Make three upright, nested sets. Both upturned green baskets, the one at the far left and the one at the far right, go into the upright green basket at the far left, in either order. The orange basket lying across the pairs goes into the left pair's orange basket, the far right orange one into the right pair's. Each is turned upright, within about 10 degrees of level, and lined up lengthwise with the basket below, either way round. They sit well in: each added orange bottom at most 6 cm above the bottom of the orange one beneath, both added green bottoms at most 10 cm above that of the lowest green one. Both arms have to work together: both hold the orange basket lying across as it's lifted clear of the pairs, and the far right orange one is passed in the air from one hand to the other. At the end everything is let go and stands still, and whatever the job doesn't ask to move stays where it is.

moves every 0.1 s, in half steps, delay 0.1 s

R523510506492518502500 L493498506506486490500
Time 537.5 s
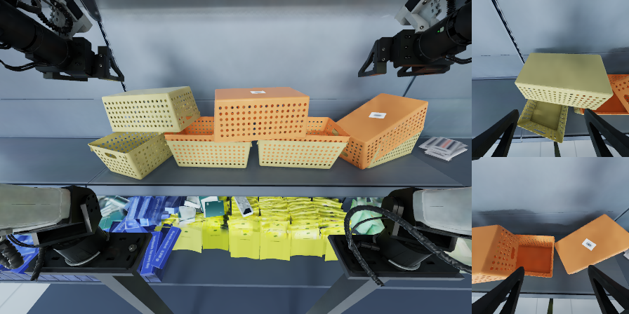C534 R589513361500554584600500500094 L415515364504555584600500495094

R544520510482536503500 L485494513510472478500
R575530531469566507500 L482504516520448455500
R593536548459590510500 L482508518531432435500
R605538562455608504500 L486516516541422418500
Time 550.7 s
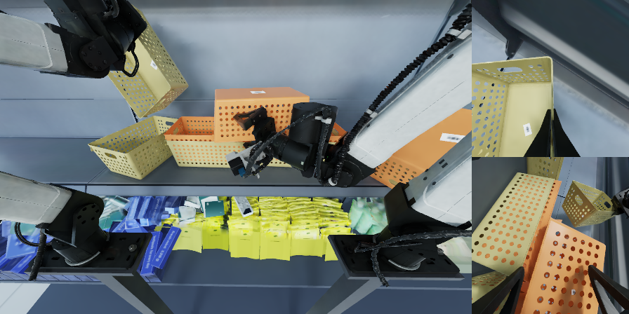C534 R502547353432504573473406480094 L432484387487472595591458500002

R519464515478502525500 L538632510416516620499
R524440518477500538492 L523626502410520600499
R524430518479500543492 L510614491410522584499
R521440521484498540485 L501614489410522563499
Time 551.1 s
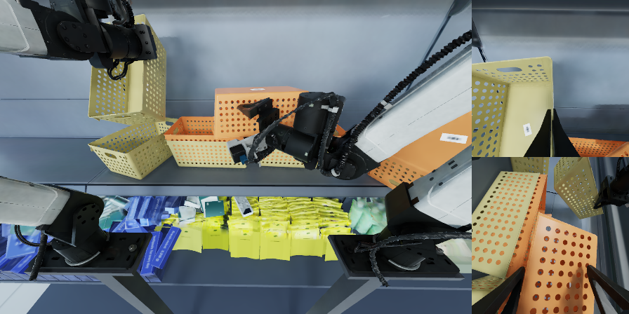C534 R504540355432499574486402485089 L438497388502505600600501498002

R517448522488498532489 L498632494407522552499
R515460523494500523479 L498664507401526541499
R513458523501500516484 L497680511399528533499
R511466516501500510480 L492662517413524523499
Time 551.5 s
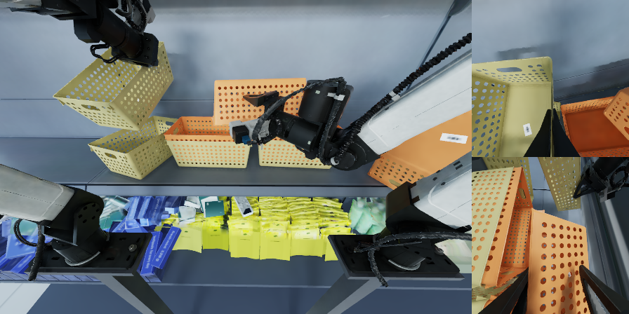C534 R506533359433492574500401489061 L440514389509552585596518479002

R509476510500500508487 L490636517430520516499
R507486504500500506493 L488588510456512513499
R507490502 L487550504476508511499
R509490502 L485524500490504509499
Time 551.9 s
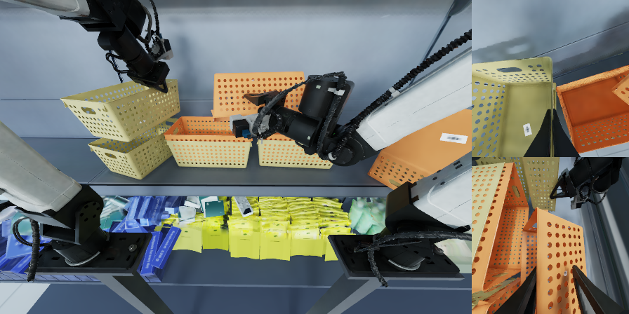C534 R506531360433491574501401489049 L440529392512574567594514468002

R509490502 L485512504496502507499
R507490502 L483512507496502507499
R507492502 L483512507496500509499
R504496501 L481514507496500509499
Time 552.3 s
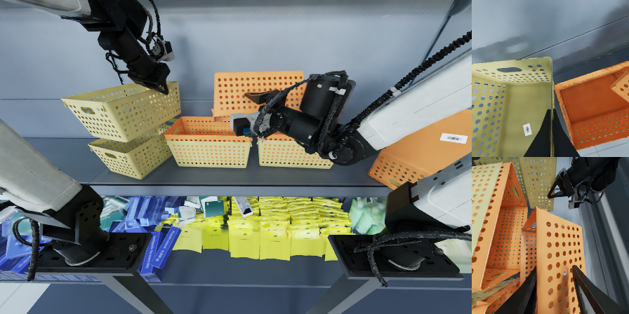C534 R506530360433490574503401489049 L441529391513575565593513466002

L483516507496500507499
L487514504495500505499
L492508502
hold
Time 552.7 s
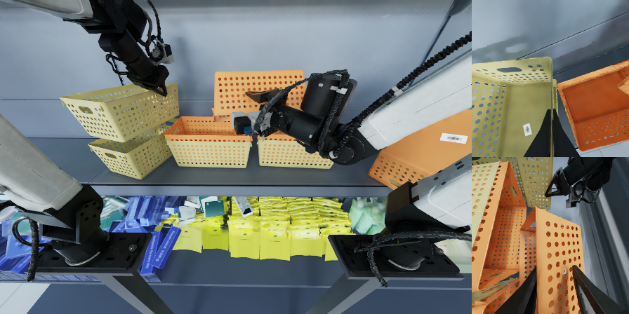C534 R507530360433489574504401489049 L439531392512576564593515465002

hold
hold
hold
hold
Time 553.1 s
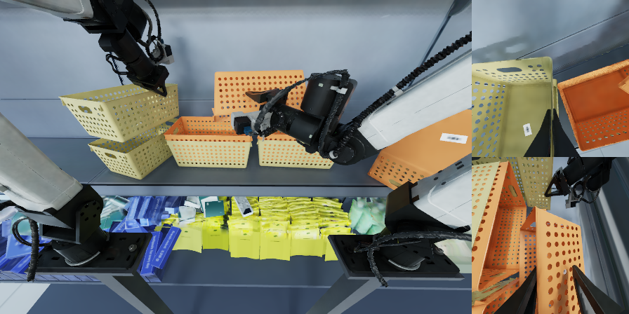C534 R507530360433489574504401489049 L439531392511576563592515465002

hold
R499486502511500501500 L500508506506498500499
R495472505523500502500 L500516515510496499499
R490466515530500502492 L500538515510496499499
R480472526533500499492 L501558510508496498499
R478482533528500496485 L502568508508498498499
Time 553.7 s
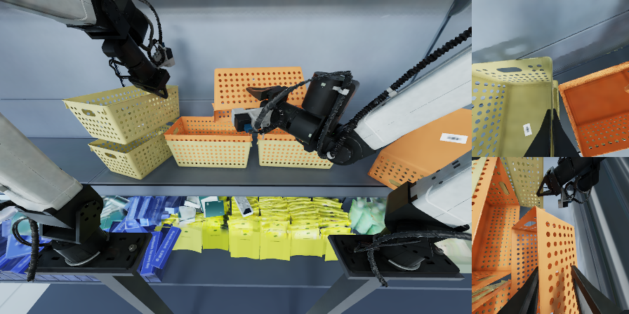C534 R506526362434481573506402480042 L439536393511576564593516466002

R481486535524500495489 L503564510512498497499
R483488534520498496481 L503560512513498496499
R479492537517498493486 L503558510513498496499
R475500551507498490483 L502556506510498497499
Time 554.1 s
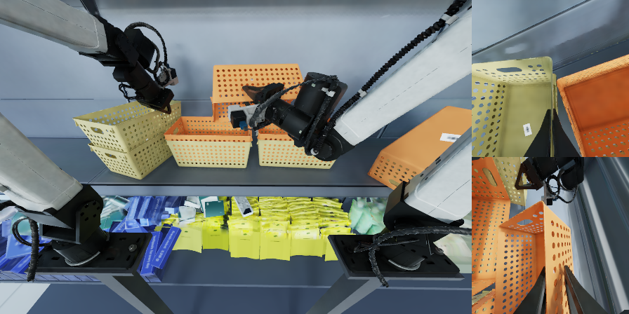C534 R505523368434475571507404472018 L439549393511577563593516465002

R472506562500498485489 L501558502506498498499
R474510570482498482487 L501542502
R473534572464498477495 L501530502
R472542564452498476500 L502518499503498497514
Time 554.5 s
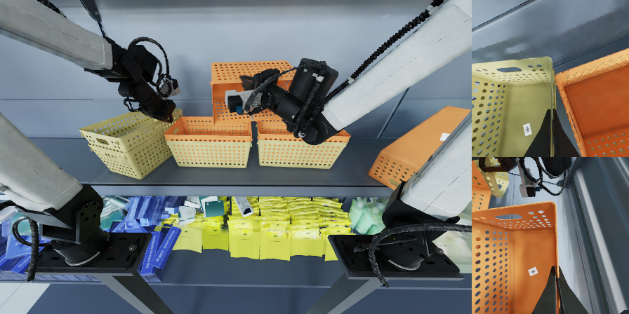C534 R503516376435472570507405468002 L438554392511576564593516465002

R478540554446498480500 L502514499501498498513
R484544546440498480500 L499514484496498499519
R487546543436498481499 L495516468490498501509
R487552543432498482499 L491484453496494499505
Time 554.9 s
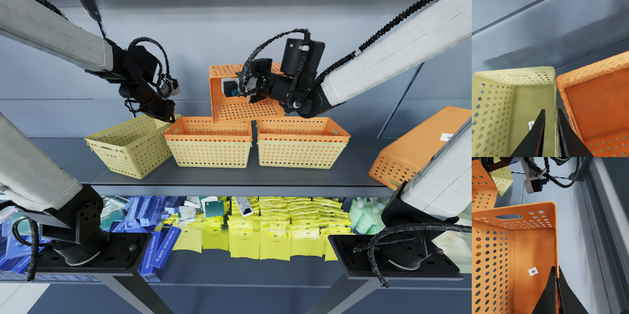C534 R500515385434489574502401487002 L438554393511576565593516466020

R489556543432498482499 L487450439502492499500
R489560543431498482499 L500398448535486498500
R486564546431498482499 L519368463563480496500
R484554552442498485499 L557388467582480487500
